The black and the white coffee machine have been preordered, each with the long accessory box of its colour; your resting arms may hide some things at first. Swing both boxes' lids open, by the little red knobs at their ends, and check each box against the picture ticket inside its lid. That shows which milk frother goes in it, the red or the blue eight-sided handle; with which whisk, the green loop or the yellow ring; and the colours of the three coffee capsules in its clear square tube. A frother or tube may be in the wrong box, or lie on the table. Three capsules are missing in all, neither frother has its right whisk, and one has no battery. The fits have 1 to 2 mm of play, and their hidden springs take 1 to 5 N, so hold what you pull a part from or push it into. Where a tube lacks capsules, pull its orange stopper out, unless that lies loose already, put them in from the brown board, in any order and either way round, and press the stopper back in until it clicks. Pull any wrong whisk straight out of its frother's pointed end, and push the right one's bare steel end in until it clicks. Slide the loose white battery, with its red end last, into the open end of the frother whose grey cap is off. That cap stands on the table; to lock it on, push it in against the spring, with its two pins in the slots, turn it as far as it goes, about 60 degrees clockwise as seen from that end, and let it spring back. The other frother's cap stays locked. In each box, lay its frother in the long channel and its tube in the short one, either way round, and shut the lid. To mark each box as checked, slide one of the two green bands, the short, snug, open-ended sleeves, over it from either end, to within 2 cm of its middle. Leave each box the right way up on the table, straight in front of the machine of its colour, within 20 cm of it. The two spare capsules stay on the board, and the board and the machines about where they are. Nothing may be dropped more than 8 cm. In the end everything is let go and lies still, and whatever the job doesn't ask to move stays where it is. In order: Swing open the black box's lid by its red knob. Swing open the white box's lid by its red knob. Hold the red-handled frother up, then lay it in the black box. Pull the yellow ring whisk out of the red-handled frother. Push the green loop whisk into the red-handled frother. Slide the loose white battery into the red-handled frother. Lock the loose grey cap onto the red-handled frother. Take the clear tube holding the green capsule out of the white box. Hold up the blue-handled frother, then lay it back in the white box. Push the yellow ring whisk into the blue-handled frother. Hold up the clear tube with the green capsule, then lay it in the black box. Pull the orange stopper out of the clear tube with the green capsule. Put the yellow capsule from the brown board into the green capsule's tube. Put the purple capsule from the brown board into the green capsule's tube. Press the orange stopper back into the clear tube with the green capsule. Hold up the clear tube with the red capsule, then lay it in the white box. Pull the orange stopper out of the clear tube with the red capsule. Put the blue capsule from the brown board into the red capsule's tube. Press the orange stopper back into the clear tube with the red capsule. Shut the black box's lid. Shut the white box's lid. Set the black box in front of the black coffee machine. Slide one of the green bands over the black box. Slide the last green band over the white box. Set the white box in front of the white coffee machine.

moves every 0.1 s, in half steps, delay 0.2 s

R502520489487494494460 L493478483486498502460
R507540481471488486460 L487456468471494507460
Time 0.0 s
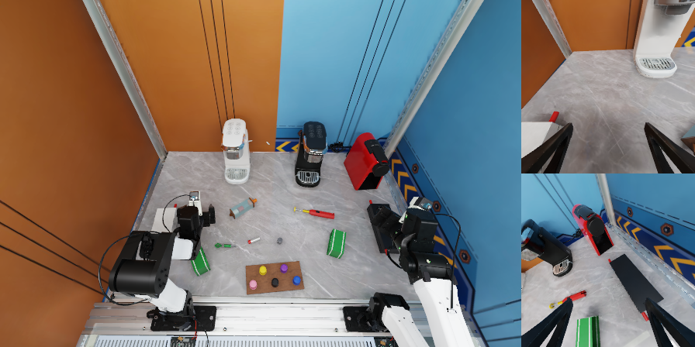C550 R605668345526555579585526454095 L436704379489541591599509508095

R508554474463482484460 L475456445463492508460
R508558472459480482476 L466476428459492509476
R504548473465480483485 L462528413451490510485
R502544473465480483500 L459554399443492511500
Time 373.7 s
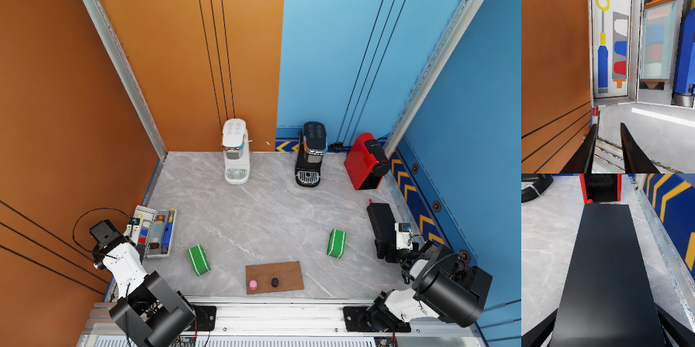C550 R623718345502563578600499497094 L384702325462588528592538507031

L477502494493496509500
L481504493493496507500
L487504492495498505500
L491500493497498505500
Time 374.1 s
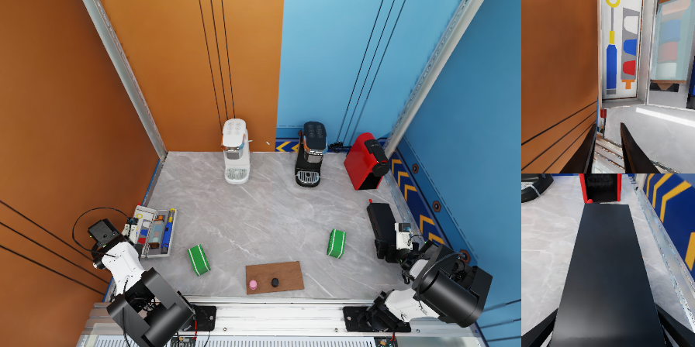C550 R623718345502563578600499497094 L381702325459587526591541507031

L495500493
L497500492
L499502492
L499502494
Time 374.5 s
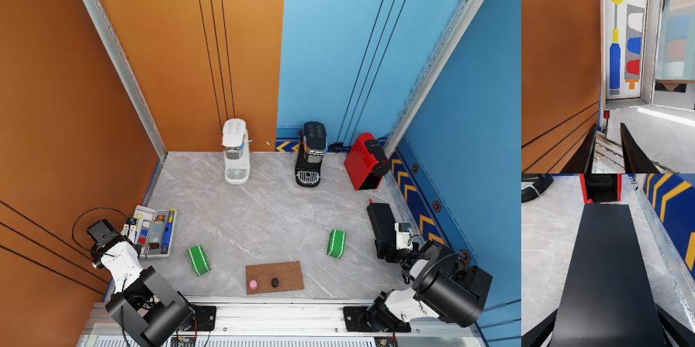C550 R623718345502563578600499497094 L380702325458587526590542507031

L501502496
L501502496
L502502498
L504502499
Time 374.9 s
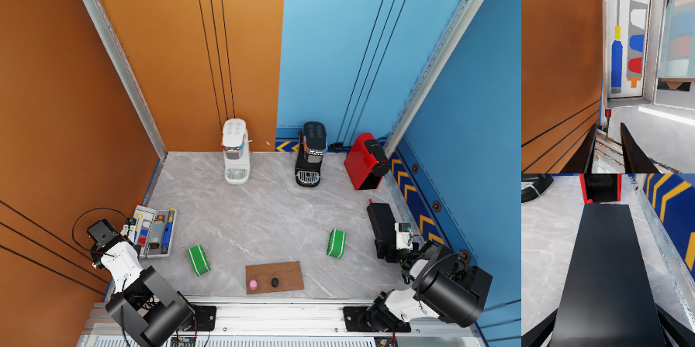C550 R623718345502563578600499497094 L380702324457587524590543507031

L504502499
L504502499
L504502499
hold
hold
hold
L502502498
L502502498
L502504498
L504504499
L504504499
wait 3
L494512501
L486522502
L486520504
L483522507
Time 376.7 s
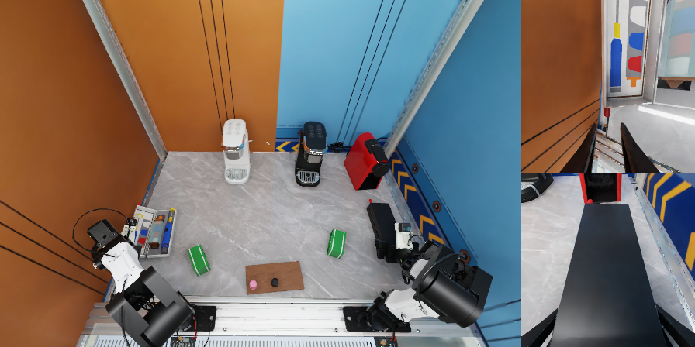C550 R623718345502563578600500497094 L380704324457587524590542508031

L482518511
L480520511
L483516509
L485514508
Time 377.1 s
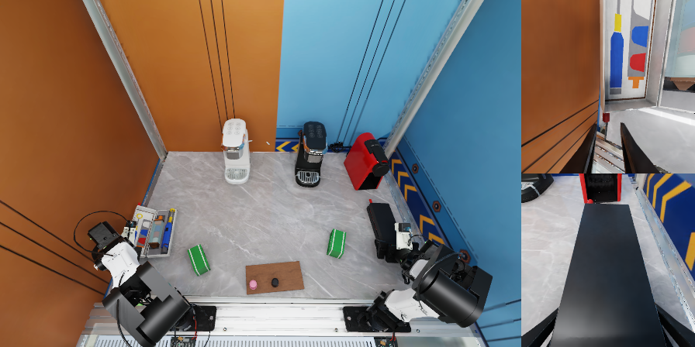C550 R623718345502563578600500497094 L378707324457587523590542508031

L485514510
L485518510
L485520510
L487514510
